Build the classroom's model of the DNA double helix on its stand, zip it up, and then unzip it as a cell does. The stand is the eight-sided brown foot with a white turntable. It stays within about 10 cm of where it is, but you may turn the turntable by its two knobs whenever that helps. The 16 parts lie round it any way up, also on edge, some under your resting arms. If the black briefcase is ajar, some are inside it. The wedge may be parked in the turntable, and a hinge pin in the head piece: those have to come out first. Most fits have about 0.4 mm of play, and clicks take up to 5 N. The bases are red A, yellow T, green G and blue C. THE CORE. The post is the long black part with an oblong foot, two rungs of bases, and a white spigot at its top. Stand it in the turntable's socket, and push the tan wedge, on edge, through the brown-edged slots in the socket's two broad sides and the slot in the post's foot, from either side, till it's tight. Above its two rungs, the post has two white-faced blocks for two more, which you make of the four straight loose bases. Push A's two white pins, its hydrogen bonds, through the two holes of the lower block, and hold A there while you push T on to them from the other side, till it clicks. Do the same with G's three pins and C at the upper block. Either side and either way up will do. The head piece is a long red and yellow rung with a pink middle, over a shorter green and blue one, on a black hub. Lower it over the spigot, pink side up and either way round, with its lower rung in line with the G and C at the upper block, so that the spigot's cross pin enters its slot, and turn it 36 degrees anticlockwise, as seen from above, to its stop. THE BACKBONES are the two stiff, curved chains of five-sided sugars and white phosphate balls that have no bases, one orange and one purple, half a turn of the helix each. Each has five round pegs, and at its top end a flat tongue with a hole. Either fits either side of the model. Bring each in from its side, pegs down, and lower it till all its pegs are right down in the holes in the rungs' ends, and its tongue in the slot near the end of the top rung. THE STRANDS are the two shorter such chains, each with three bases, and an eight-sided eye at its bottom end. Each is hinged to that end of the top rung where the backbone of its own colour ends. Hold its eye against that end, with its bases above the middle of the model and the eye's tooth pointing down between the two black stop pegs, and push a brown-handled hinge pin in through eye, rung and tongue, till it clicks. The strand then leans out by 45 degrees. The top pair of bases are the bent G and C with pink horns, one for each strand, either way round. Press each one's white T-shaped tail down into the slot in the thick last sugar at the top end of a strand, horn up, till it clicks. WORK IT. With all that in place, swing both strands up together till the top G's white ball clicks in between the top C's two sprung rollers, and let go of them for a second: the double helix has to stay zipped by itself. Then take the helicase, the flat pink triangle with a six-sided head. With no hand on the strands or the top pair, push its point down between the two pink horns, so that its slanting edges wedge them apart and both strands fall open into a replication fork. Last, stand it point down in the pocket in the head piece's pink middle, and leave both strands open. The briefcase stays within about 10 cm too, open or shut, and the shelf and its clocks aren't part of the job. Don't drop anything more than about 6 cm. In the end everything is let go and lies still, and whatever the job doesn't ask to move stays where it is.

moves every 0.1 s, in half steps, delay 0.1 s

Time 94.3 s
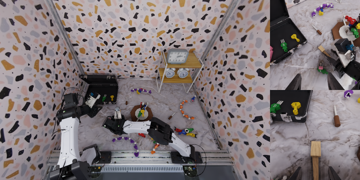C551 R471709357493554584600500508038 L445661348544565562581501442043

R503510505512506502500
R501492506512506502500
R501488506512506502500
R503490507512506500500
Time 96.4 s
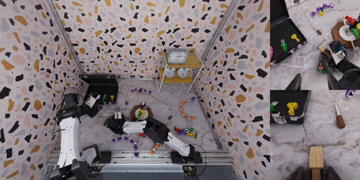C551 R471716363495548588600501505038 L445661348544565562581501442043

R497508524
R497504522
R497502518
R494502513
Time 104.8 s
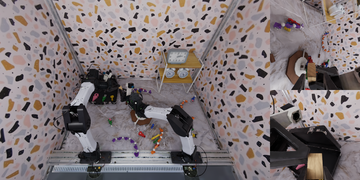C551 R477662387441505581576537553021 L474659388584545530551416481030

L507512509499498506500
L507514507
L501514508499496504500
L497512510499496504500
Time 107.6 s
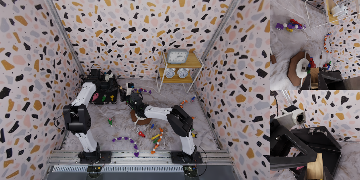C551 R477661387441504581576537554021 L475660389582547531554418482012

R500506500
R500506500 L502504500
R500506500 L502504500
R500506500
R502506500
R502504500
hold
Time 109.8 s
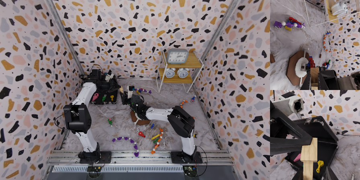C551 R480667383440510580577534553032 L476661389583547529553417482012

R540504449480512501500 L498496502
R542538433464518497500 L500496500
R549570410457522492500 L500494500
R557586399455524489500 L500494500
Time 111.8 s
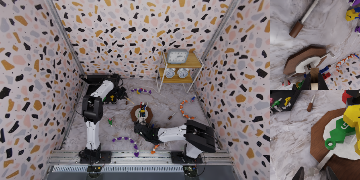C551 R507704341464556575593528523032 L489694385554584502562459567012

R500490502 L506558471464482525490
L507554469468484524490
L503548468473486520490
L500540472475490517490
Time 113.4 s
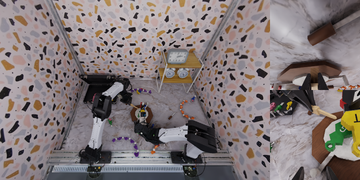C551 R507702341464554576593530522032 L494709381533594487553493584012

L490522474484498510490
L490520474487498508490
L490520474487498508490
L492520475487498508490
L492520475487500508490
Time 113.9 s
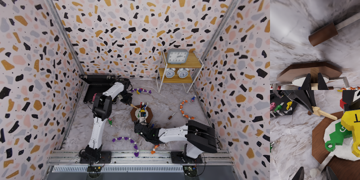C551 R507702341464554576593530522032 L494709380532594486553495585012

L493518477489500506490
L496512483491500505490
L497504492
hold
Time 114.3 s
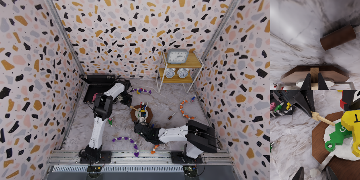C551 R507702341464554576593530522032 L493711377529594481553501585012

hold
L501498504
L501498504
L501498504
L501498504
L501498504
L501498504
L501498504
L501498504
hold
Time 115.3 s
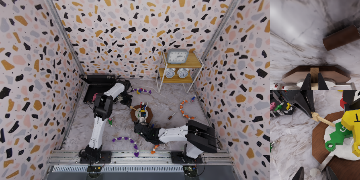C551 R507702341464554576593530522032 L493711377529594481553501585012

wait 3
L505500497500498498490
L509502493501494496490
L509502493501494496490
L514498488
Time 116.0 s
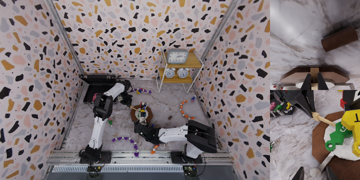C551 R507702341464554576593530522032 L493713377529594481551502586012

L520488491503500496490
L519486493
L513484494
L509484495
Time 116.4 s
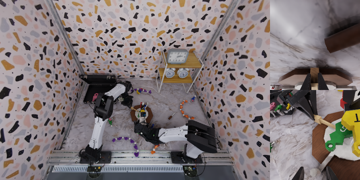C551 R507702341464554576593530522032 L495714376528594480551502586012

L504484499
L504484499
L504484499
L505484497
L505486497
L502486498
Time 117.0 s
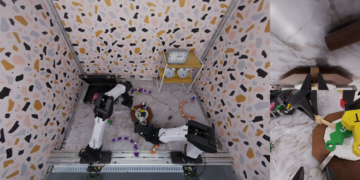C551 R507702341464554576593530522032 L495713376529594480551502586012

L502488500
L502494500
hold
hold
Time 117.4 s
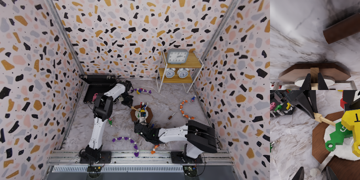C551 R507702341464554576593530522032 L496711376530594482551500586012

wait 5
L500502500
L502504498
L504504499
L507502497
L508502497
L508502497
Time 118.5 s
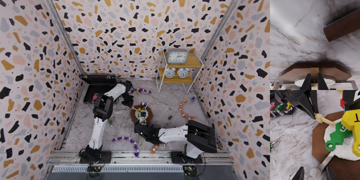C551 R507702341464554576593530522032 L497711375530594482551500586012

L506502499500502500490
L506502499
L504502499
L504502499
L504502501
L504502499
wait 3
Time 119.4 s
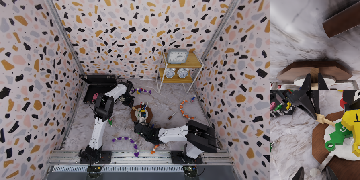C551 R507702341464554576593530522032 L498712375530594482552500585012

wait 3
L513500494496500497490
L527498484495498493490
L531500482495498495490
L531500482497498495490
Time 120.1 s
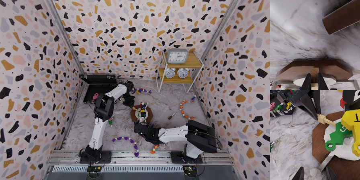C551 R507702341464554576593530522032 L500712374530593481552501585012

L528500486
L524500487
L522498489
L522498489
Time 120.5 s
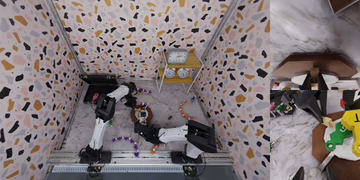C551 R507702341464554576593530522032 L503712372531593480552501585012

L522496489
L522496487
L522496487
L524496485
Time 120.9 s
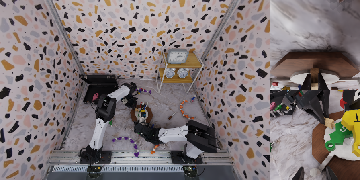C551 R507702341464554576593530522032 L505712370530593480551502586012

L527496484499500496490
L527496482499502494490
L527496482499502494490
L529496480497502492490
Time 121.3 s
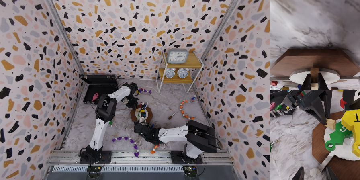C551 R507702341464554576593530522032 L506712370530593481551501586012

L529494478495504491490
L529494480495504491490
L527494480495504491490
L527494480495504491490
L527494480495504491490
L527494480495504491490
L527494480495504491490
L527494482495504491490
L525496481495504491490
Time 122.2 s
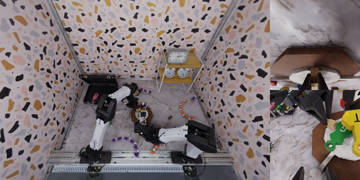C551 R507702341464554576593530522032 L506712370530593481551501586012

L523496483495502491490
L523496483495502491490
L523496483495502491490
L523496483495502491490
L523496483495502493490
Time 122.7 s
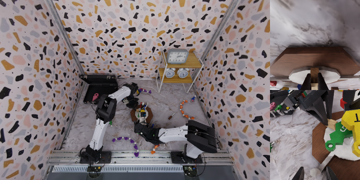C551 R507702341464554576593530522032 L507712369530593481551500586012

L523496483495504493490
L523496483495504493490
L520496485495504493490
L518496486493502493490
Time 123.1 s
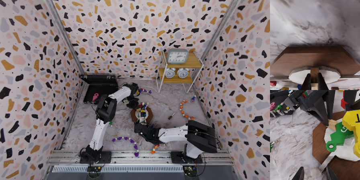C551 R507702341464554576593530522032 L507712369530594481552500586012

L516496488493502493490
L514496490493502493490
L514496490493502493490
L514496490493502493490
L512496490495502493490
L511496492495500493490
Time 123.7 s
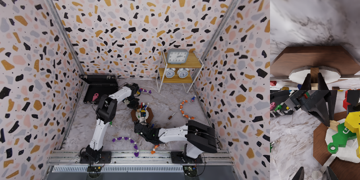C551 R507702341464554576593530522032 L508712368530593481552500585012

L507496493495500493490
L505496497497500493490
L503496496497500495490
L502496498
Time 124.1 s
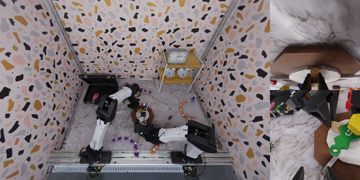C551 R507702341464554576593530522032 L509712368531593480553501585012

L502496498
L502496498
L502496498
L502496498
L502496498
L502496498
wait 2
L500496500498500498516
L500496500498500498516
L500498500498500498513
L473516522512498516500
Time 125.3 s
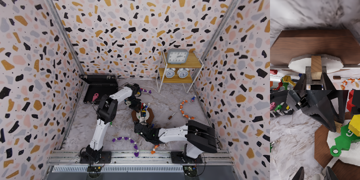C551 R507702341464554576593530522032 L514708364540587472554502584027

L467522530516498518500
L463524533517498521500
R505506491498492488500 L458514536523496522500
R509514483496486475500 L454502540527496522500
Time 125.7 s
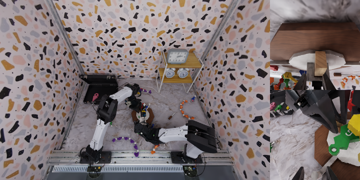C551 R507702341464554576593530522032 L514708363541587471554502584027

R509514479494482471500 L454490536525496520500
R507506481494480471500 L454472536524494516500
R501494482496480475500 L454458536527498510500
R497484481497480479500 L455454534531504507500
